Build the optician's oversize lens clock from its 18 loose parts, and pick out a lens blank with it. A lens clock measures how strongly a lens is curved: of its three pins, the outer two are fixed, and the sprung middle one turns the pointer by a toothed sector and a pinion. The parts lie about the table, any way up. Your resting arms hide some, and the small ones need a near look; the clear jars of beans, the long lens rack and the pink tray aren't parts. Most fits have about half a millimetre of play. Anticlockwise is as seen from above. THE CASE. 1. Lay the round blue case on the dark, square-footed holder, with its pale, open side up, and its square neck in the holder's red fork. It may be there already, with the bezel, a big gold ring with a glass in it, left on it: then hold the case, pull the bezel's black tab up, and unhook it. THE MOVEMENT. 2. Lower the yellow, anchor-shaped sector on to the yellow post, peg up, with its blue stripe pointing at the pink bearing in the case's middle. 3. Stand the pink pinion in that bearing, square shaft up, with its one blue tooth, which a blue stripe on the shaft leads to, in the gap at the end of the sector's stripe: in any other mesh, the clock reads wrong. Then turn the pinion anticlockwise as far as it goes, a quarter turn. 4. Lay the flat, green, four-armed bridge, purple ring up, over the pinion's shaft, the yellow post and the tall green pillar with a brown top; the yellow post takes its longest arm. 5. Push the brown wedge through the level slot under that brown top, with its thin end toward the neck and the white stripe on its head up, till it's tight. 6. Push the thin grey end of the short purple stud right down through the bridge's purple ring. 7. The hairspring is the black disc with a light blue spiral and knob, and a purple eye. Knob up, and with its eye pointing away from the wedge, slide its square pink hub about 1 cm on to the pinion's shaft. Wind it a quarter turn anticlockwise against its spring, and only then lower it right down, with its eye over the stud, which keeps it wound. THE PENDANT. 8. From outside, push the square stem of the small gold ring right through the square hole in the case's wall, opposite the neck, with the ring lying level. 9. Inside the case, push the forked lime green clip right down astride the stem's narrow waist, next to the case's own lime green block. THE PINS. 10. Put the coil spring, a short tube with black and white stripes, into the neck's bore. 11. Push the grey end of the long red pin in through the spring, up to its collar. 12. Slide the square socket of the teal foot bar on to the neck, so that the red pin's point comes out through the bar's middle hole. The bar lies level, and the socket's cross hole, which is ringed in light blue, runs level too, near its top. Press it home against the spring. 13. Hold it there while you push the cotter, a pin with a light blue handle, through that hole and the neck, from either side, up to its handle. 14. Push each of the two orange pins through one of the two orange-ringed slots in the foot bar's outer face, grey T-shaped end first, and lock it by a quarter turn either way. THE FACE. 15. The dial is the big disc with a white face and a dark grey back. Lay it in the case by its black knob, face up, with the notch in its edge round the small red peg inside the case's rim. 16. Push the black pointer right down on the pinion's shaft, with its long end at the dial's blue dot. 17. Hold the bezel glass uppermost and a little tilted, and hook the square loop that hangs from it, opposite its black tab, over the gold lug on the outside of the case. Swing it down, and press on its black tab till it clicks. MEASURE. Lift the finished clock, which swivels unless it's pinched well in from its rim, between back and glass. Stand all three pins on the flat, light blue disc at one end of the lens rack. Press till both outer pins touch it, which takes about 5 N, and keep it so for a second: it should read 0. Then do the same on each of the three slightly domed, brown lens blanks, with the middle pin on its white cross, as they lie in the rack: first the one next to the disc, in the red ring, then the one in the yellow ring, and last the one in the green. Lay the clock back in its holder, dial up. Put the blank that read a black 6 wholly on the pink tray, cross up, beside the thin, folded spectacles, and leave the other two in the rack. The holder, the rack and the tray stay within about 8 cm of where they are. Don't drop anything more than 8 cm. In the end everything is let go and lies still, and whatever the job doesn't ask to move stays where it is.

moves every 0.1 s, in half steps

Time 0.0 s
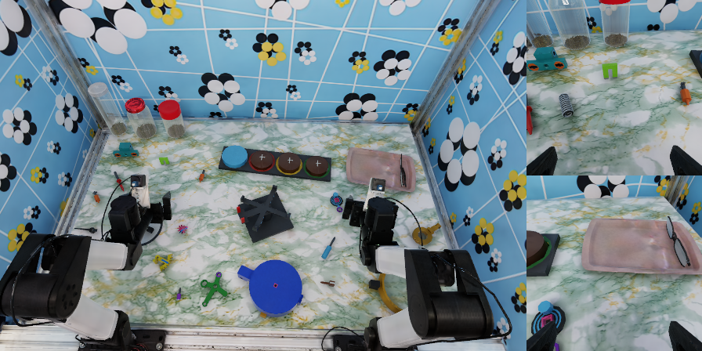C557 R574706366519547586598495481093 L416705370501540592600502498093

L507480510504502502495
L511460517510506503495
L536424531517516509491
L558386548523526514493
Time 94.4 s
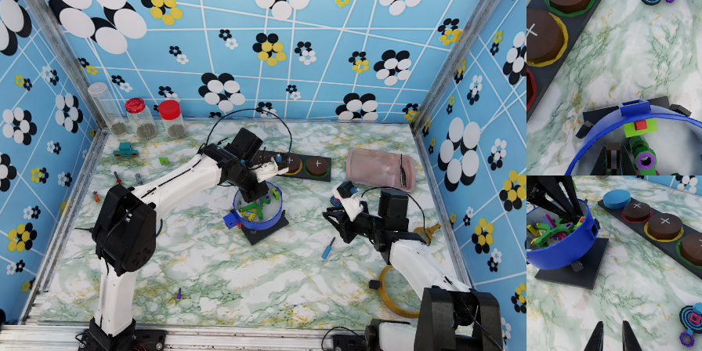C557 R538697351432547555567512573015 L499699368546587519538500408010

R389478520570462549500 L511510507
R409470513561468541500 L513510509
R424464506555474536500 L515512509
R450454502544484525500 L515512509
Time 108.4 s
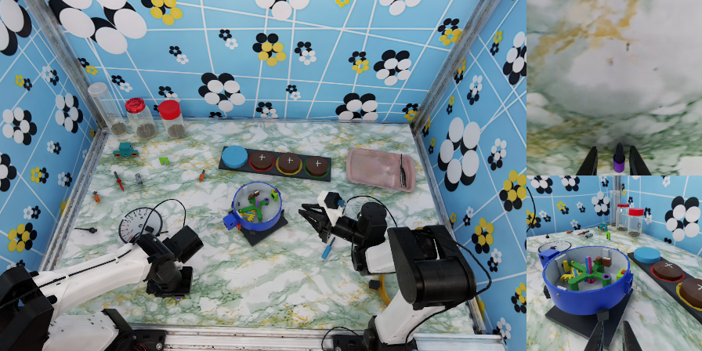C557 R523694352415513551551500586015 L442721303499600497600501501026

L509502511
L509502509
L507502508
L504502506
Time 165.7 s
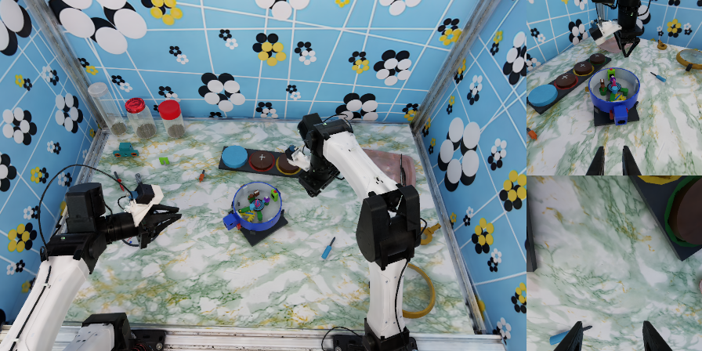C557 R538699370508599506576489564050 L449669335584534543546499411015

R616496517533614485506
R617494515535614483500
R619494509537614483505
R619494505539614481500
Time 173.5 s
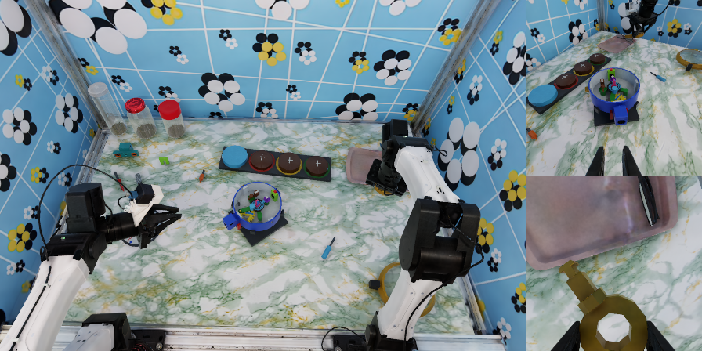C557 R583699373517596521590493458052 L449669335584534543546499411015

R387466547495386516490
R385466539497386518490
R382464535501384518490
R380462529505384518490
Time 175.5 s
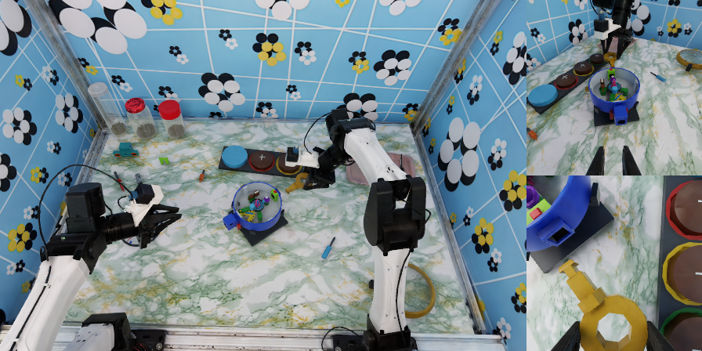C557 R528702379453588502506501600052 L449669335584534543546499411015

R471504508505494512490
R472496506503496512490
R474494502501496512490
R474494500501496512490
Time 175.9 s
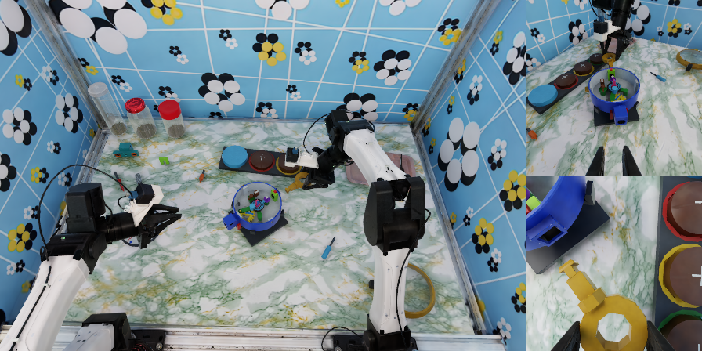C557 R528702380452588504505499600052 L449669335584534543546499411015

R474494498499496512490
R478496498499496510490
R484498497498498506490
R492496501
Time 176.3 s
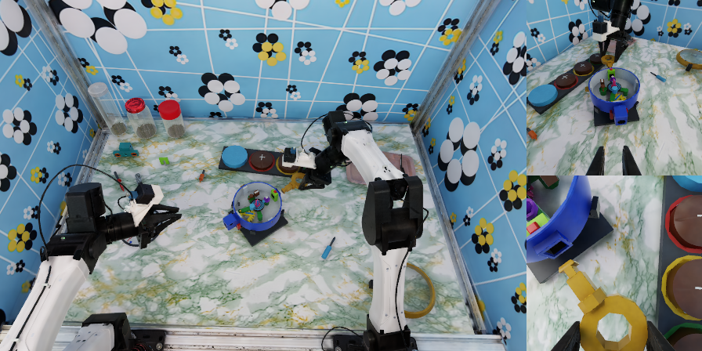C557 R525702380449586502503500600052 L449669335584534543546499411015

R498494502
R500494504
R502496504
R502496504
R502496504
R502496504
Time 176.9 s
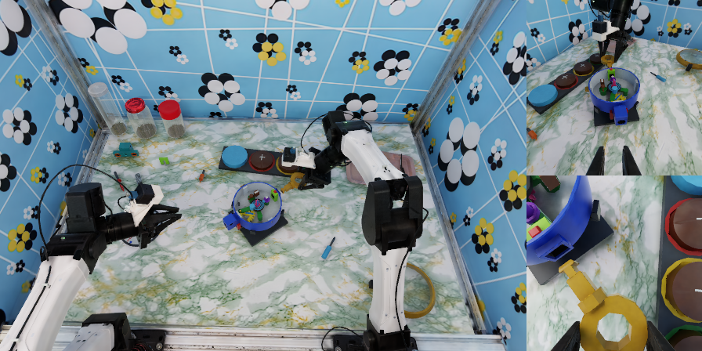C557 R524702380448585502503499600052 L449669335584534543546499411015

R502496502
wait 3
R498500496
R491500493
R487500489
R487500489
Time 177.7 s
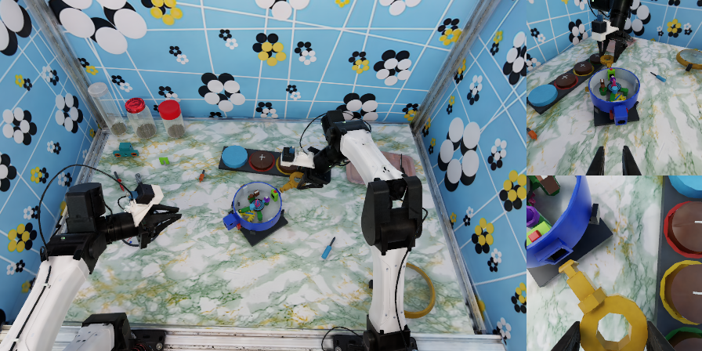C557 R523702380448585502503499600052 L449669335584534543546499411015

R493500488
R498496494
R502494496
R502492496
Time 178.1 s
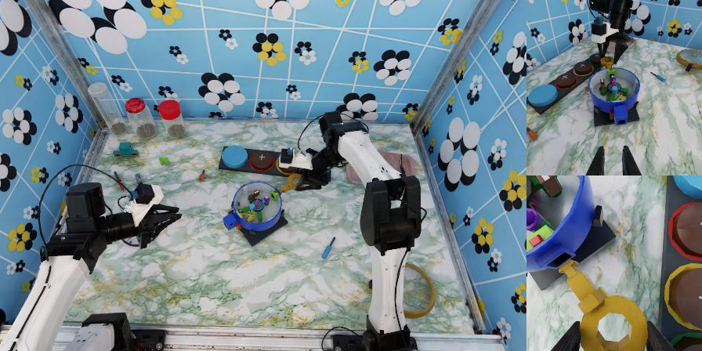C557 R522703379448585501503500600052 L449669335584534543546499411015

R502492496
R502492496
R502488498
R500488500
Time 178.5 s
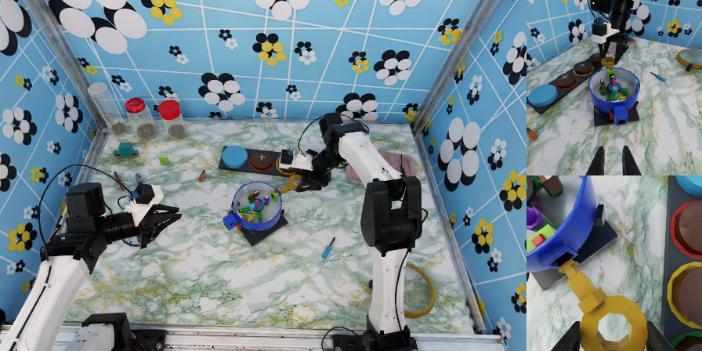C557 R523703379448585502504500600052 L449669335584534543546499411015

R500492502
hold
R500504500
R500504500
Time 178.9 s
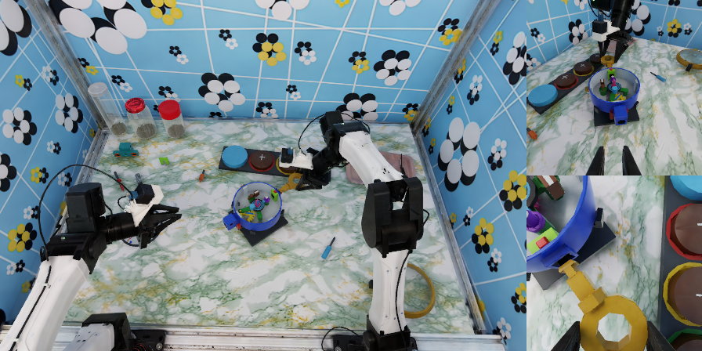C557 R523701379448586503504499600052 L449669335584534543546499411015

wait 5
R496504496
R489504493
R491504493
R489502491
R489500491
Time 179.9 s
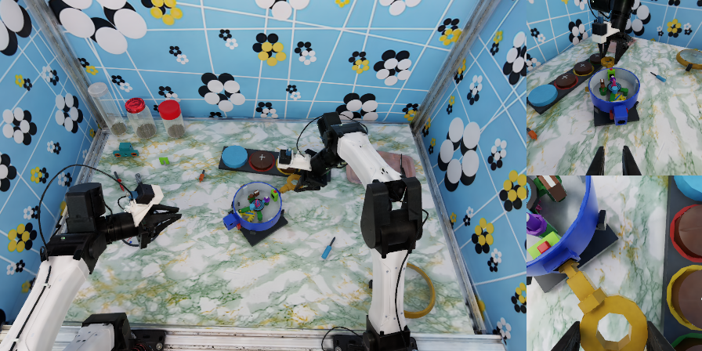C557 R522702378449586503504499600052 L449669335584534543546499411015

R489500491
R489500493
R489500493
R489500493
R489500493
R489500493
R491500493
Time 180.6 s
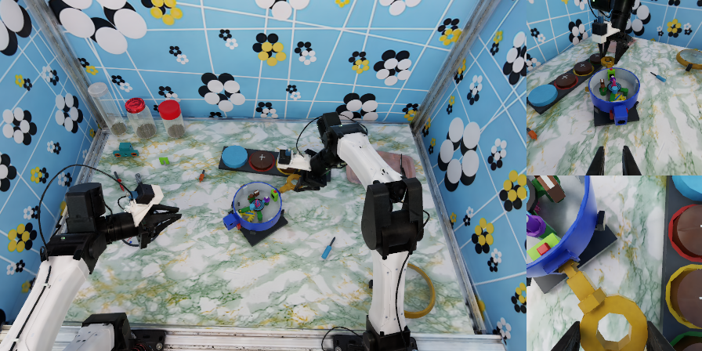C557 R521702378449586504505498600052 L449669335584534543546499411015

R491502493
R491502493
R491502493
R493502492
R493502492
R493502492
R495502492
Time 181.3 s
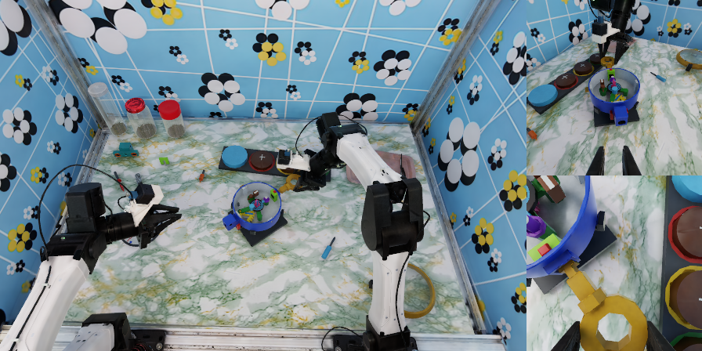C557 R521702378449586504504498600052 L449669335584534543546499411015

R496502494
R498502494
R498502494
R498502494
R498502494
R498502494
R498502494
R498502496
R500502496
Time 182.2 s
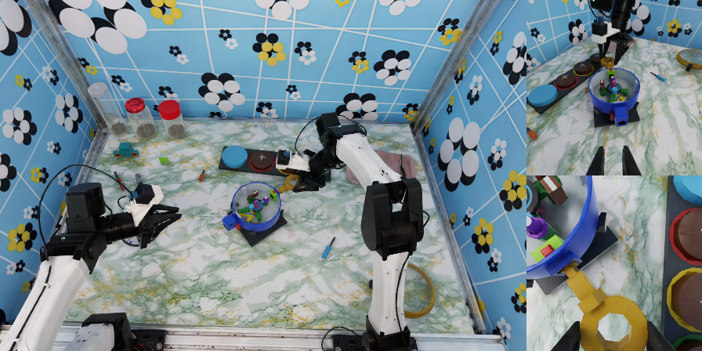C557 R520702377449586504504498600052 L449669335584534543546499411015

hold
hold
hold
hold
R504502502
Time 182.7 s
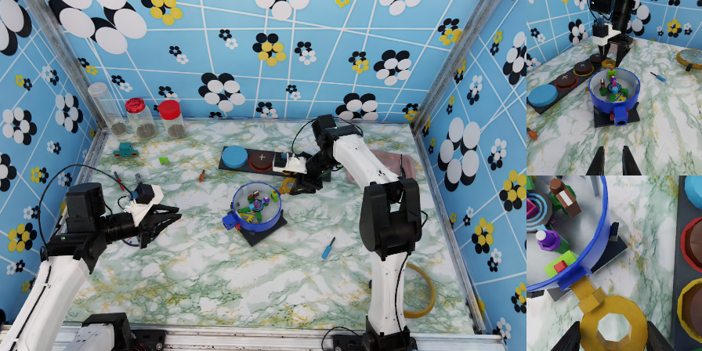C557 R518702375447585500502501600052 L449669335584534543546499411015

R519500517504504496490
R521500518504504496490
R519500517504504496490
R517500515504502496490
R511500511506504496490
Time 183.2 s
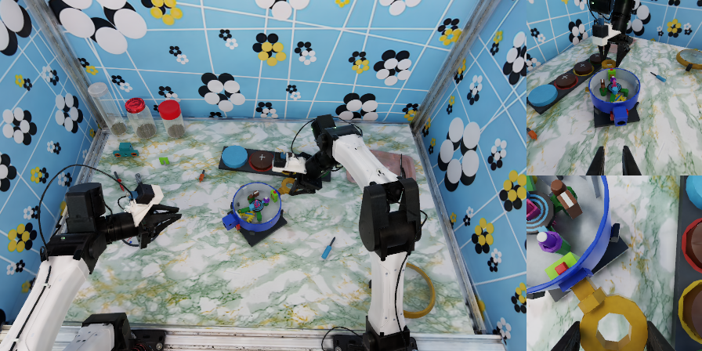C557 R518702375447585500502501600052 L449669335584534543546499411015

R506500506506504496490
R498500500506504496490
R492500495506504496490
R494500494506504496490
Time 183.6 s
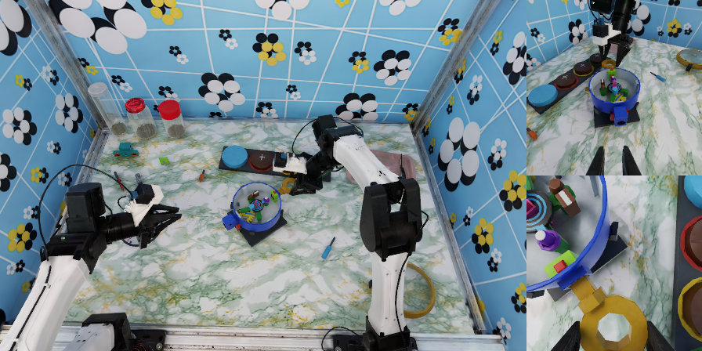C557 R518702375447585501503501600052 L449669335584534543546499411015

R492500495504504496490
R487500491504502496490
R485500491504502496490
R481500487506500496490
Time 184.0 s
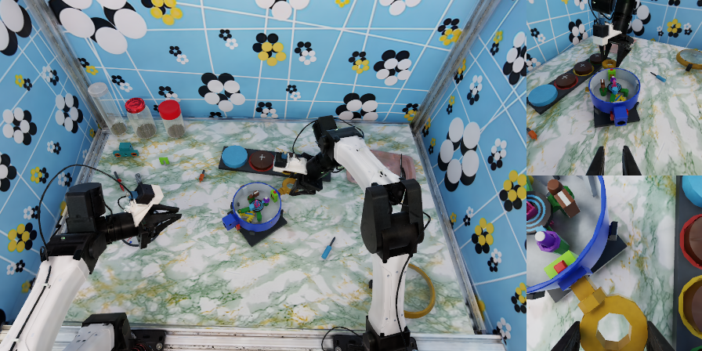C557 R518702375447585502505501600052 L449669335584534543546499411015

R477500484504500496490
R477500484504500496490
R477502486
R479502488
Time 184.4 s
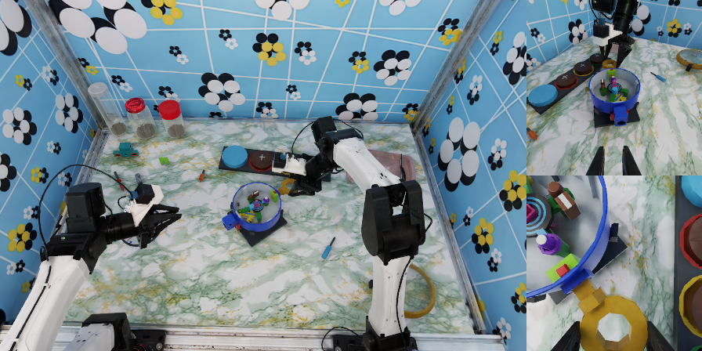C557 R517702374448585503506500600052 L449669335584534543546499411015

R481502487
R481502489
R481502489
R483502489
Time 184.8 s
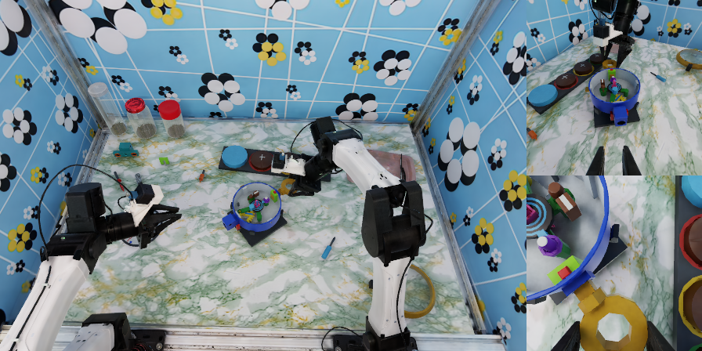C557 R517702374449586504506499600052 L449669335584534543546499411015

R483502491
R485504491
R490504495
R504504500
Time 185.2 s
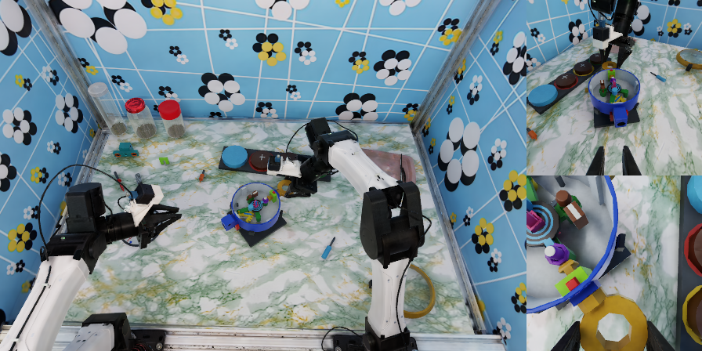C557 R514702373449586504505498600052 L449669335584534543546499411015

R504504500
R504504500
R504502500
R504502500
R504502500
R504502500
R504502500
R504502500
R504502500
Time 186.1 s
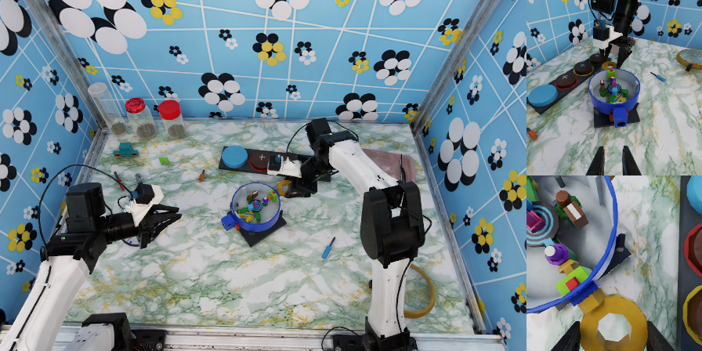C557 R514702373449586504505499600052 L449669335584534543546499411015

R504502500500500498514
R504502500500500498506
R502502500500500498505
R501496508
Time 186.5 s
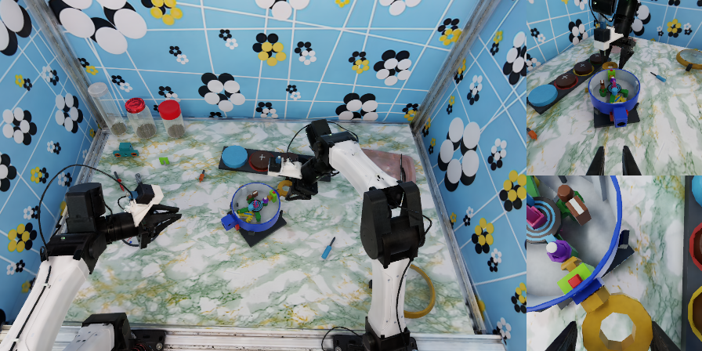C557 R515702372449586503505500600059 L449669335584534543546499411015

R498496506
R498496506
R498496506
R500496506
R498496506
R498496506
R498496506
R498496506
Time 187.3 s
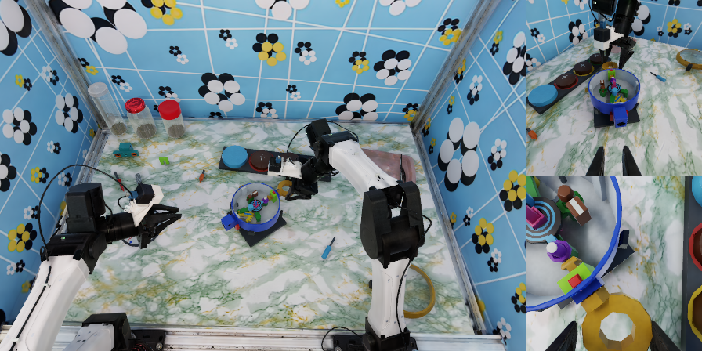C557 R515702372449586503505500600059 L449669335584534543546499411015

R500496506
R500498506
hold
hold
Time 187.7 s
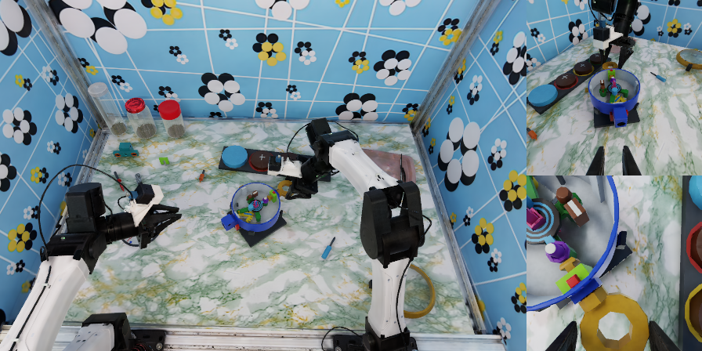C557 R515702372449586503505499600059 L449669335584534543546499411015

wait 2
R510482501 L494500521492494503507
R520464500 L487498541484486505507
R533444489502502506500 L472498584469472510510
R545432479501504510500 L461498615457458515507
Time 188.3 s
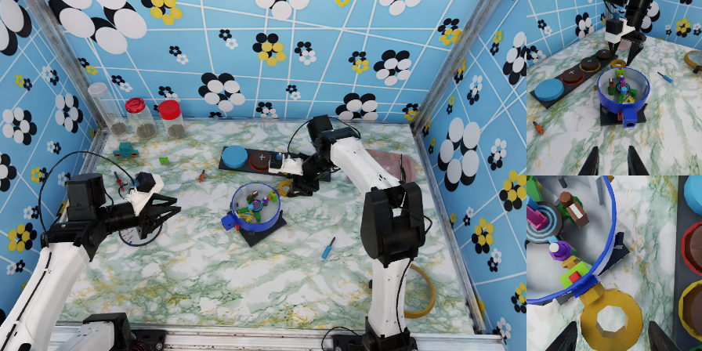C557 R517699373449586504505499600059 L447668343580539545552493415025

R554420440506516528500 L450514636445448520509
R553408406511524543500 L442526639442442522505
R547400378517532559500 L434546637440436525507
R538388389525538570500 L430560632438432527505
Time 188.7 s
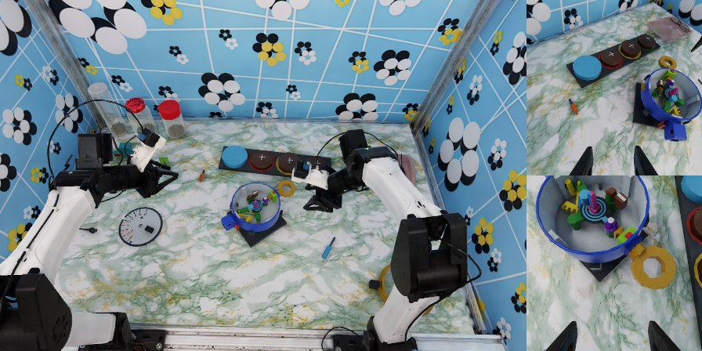C557 R528690356438577512519499598059 L439670366563559551573479434035

R533390401528540576500 L425574624440430531508
R533396403526540576500 L423580620442430532505
R524406418523532568500 L418592611446428534508
R518416426521526563500 L414600603449428538506
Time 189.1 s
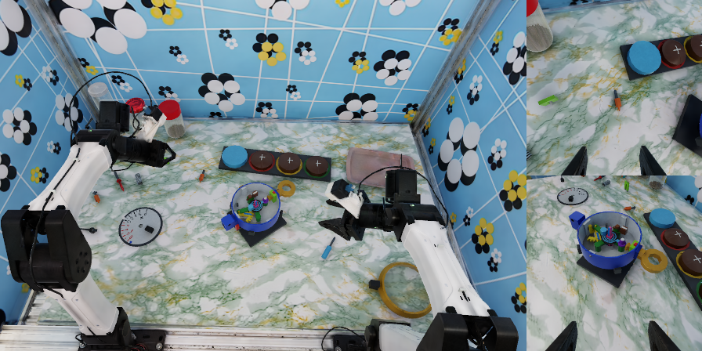C557 R536677340423553537541496591059 L430681388537579549592478466044

R510432445516516549500 L414608585453430540507
R507450455509512539500 L415608575457432541500
R500466474504504528500 L428602550465442537500
R497480484502500520500 L438592535472452532500
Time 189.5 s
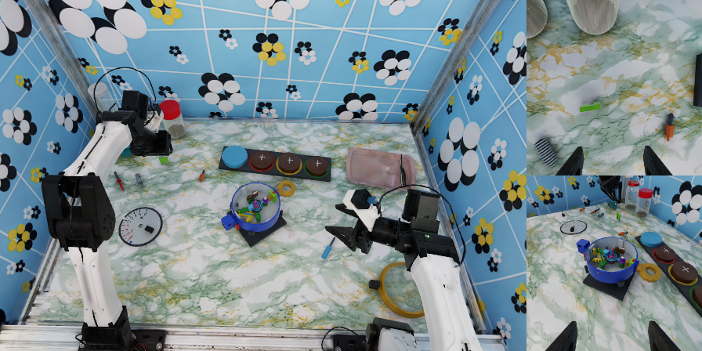C557 R537671334419538545549499587059 L420697402510591540599490497049

R495488492501498514500 L455572515482466523500
R496492494503498510500 L469554510489478517500
R498496494503500508500 L480532504493486513500
R498498494502500506500 L488518505497492508500
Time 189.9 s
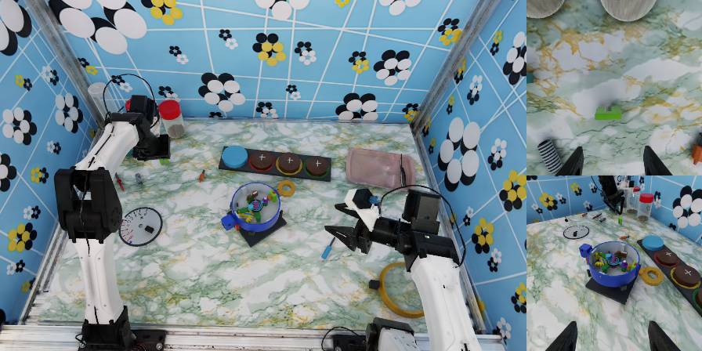C557 R537670334418536545548500588059 L416704404501594535600496507049

R500496494 L490512505498494506500
R500492498 L492510503498496506500
R500494498 L494510502496496506500
L494510502496496506500
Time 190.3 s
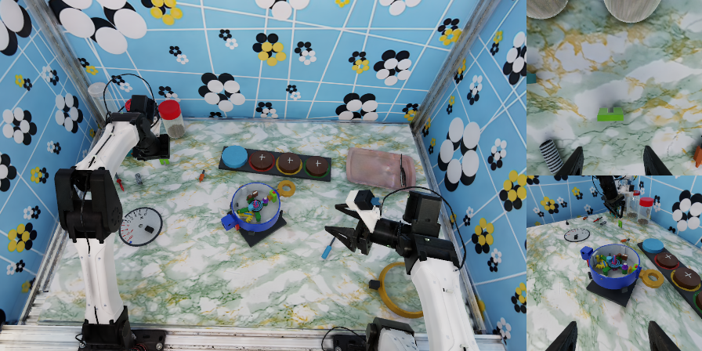C557 R537669333417533545548500588059 L416704404499594535600498508049

L496510502496498504500
L496510496
L498508494
L498502496
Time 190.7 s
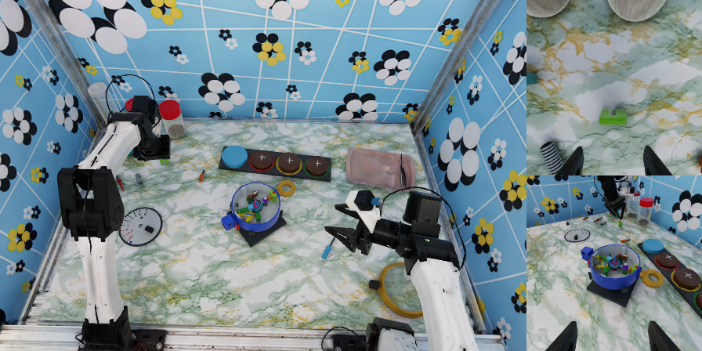C557 R537669333417533545548500588059 L415706404498594534600499509049

hold
hold
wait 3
L498516506
L499526510
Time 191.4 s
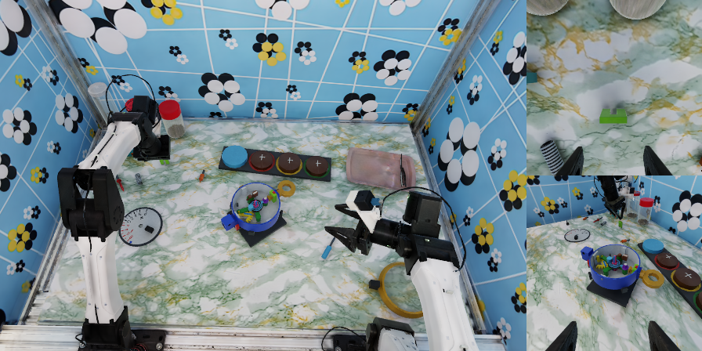C557 R537669333417533545548500588059 L415706404497594533600500509049

L499530512502500500500
L499528514
L499522516506500500500
L499522514
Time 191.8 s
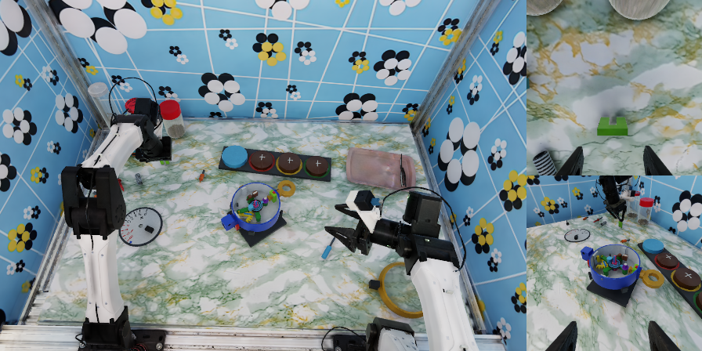C557 R537669333417533545548500588059 L415709406498594534600500509049

L499528508
L498530506
L498530504
L498530506
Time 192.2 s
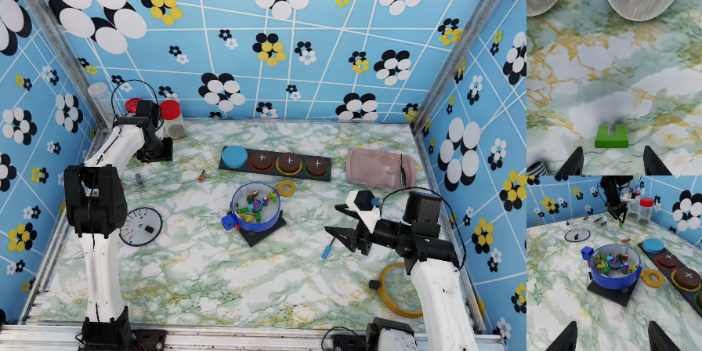C557 R537669333417533545548500588059 L415712407498594534600499509049

L498524504
L500520502
L500514500
L500510500
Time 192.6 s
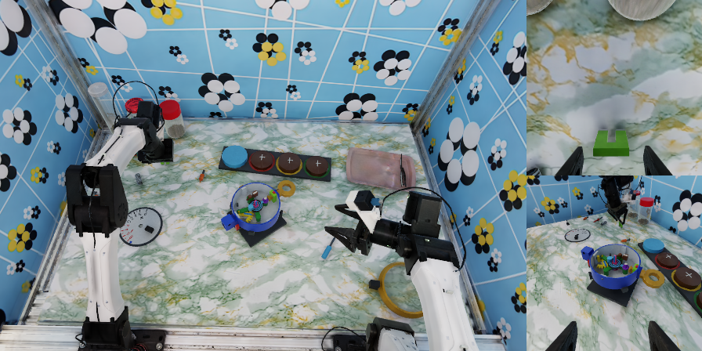C557 R537669333417533545548500588059 L415713407498594534600499509049

L498512498
L498512498
L500510498
hold
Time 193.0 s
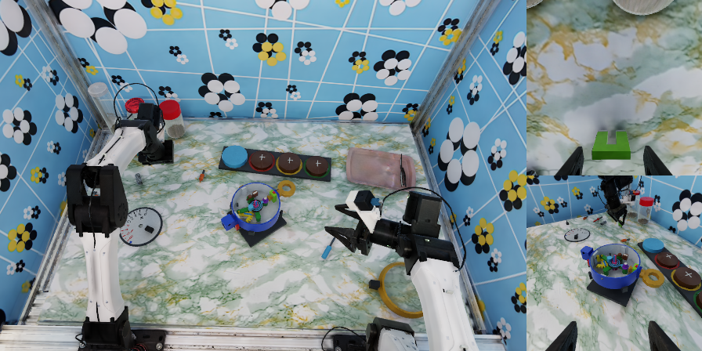C557 R537669333417534545548500588059 L415715407498594534600499509049

hold
hold
hold
L500500498500502500460
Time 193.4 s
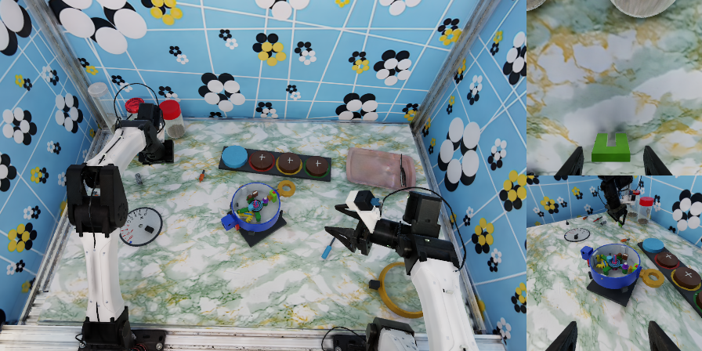C557 R537669333417534545548500588058 L415715407498594534600499509040

L500498498500502500460
L500498498500502500469
L502498498500502500474
L502498498500500500474
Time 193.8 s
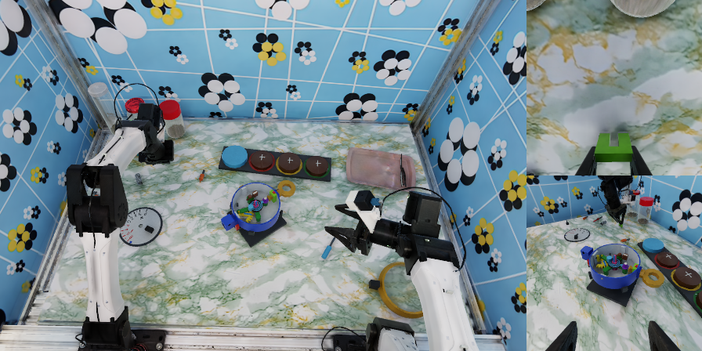C557 R537669333417534545548500588058 L415715407498594534600500508027

L502498498500500500474
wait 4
L500478498
L500458498
L510432499502504500490
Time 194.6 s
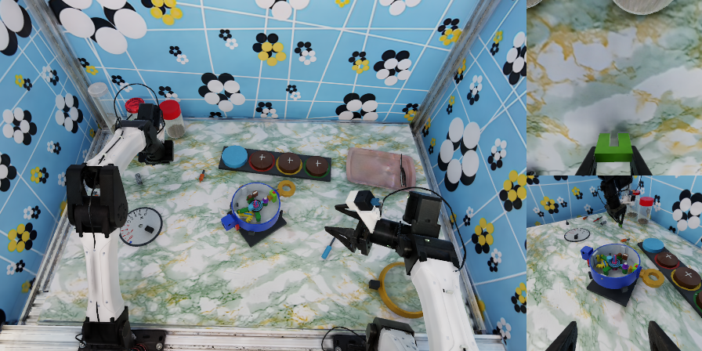C557 R537669333417534545548500588058 L415715407497594533600500508027

L520406504506506500490
L557384510514516499490
L593374507518526499490
L630374494518538499490
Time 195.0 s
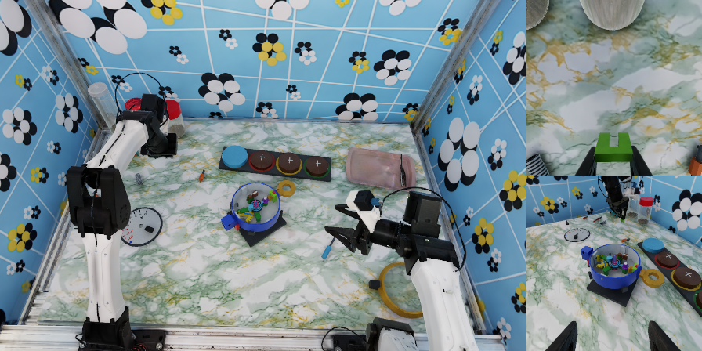C557 R537669333417534545548500588058 L423705407500593535600500501027

L645376485518544499490
L646386473514546499490
L642396465512546499490
L637404453510546499490
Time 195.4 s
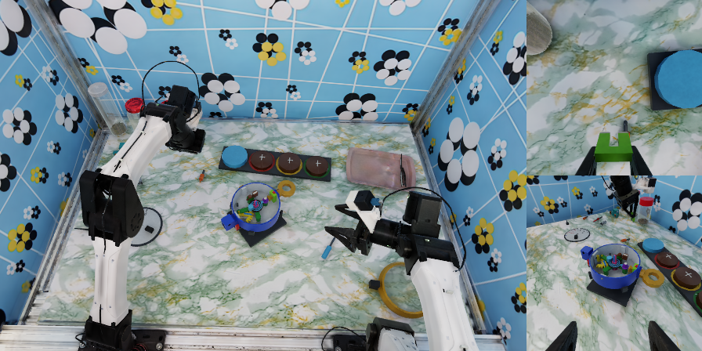C557 R537669333417534545548500588058 L447693403508592538597501477027

L636410444510546497490
L635414434508548497490
L635414430508548497490
L630420422508548497490
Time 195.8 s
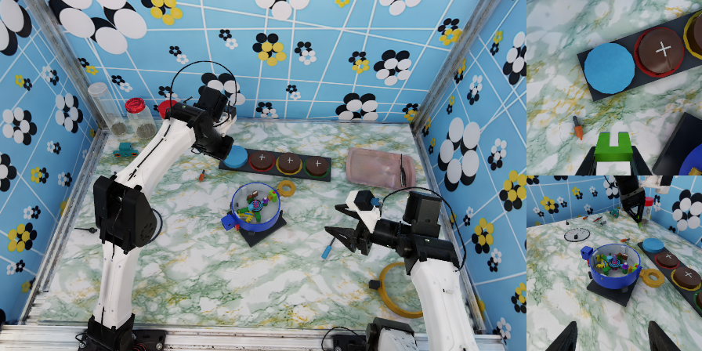C557 R537669333417534545548500588058 L467688394515592536590502456027

L628426412506550498490
L621438403502550498490
L617442399500550498490
L605456398498548500490
